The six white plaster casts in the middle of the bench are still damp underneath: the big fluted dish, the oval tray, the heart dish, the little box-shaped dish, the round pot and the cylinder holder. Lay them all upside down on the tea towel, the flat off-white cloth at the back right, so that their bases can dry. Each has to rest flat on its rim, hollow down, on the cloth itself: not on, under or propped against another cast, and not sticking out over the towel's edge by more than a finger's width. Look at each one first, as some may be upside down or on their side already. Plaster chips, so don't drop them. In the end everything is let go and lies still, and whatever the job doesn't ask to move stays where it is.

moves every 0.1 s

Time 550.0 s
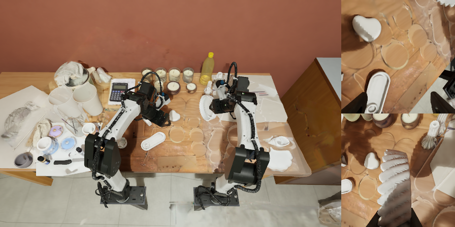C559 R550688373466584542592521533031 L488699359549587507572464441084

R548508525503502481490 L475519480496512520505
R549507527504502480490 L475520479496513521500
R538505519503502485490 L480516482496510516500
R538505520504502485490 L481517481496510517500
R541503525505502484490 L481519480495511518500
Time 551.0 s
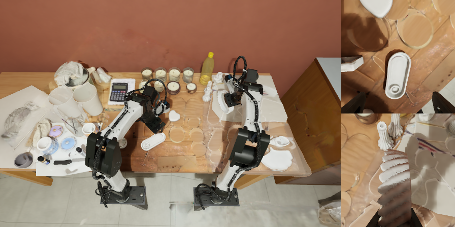C559 R573693388492590544593491535031 L479706355522597506567489427086

R542501526506504485490 L482524476492510517500
R543502525506504485490 L481526477492510518500
R545501527507504484490 L480528477493511519500
R551501533508503481490 L479532477493512521500
R544500526507504484490 L482526481494510517500
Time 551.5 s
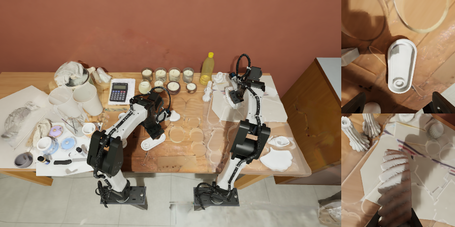C559 R585697396505589546590477536031 L475714350507600502561497421086

R545501526507504484490 L484525485495507513500
R547500527507504482490 L486525488497505510500
R553500533509504480490 L487529487496505508500
R545499526508505484490 L489523489496505507500
R547499525508505483490 L492515491497504506500
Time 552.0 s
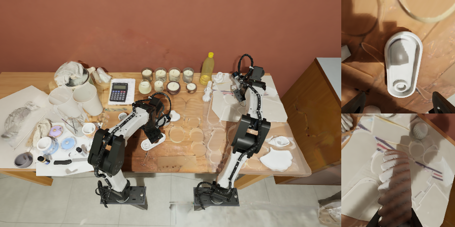C559 R595702404516586548586464536031 L473720349502600501559500419086

R549498527508505481490 L492510492497504506500
R554499533510505478490 L491509489496503506500
R557502534510505476490 L491509488495503507500
R559503533510505475490 L491509487495503507500
R556499530510505476490 L492507488495503506500
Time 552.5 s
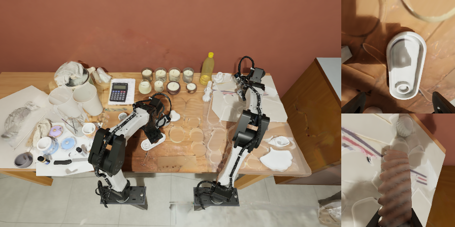C559 R607709412530581551577448537031 L473722349500600502557502418086

R556497530512506474490 L494505489495502504500
R556495531513506472490 L496502492496501503500
R548491526512506476490 L497501493497501502500
R546494522512506475490 L498500495
R544498518511507475490 L499500497
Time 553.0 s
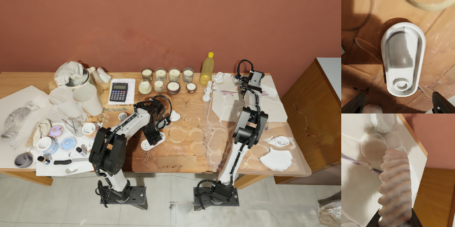C559 R618713422546568557561429535031 L471723347496600499556501417086

R541498514510507477490
R538502510510508477490
R535501506510508478490
R533498505510508479490
R529497503509508482490
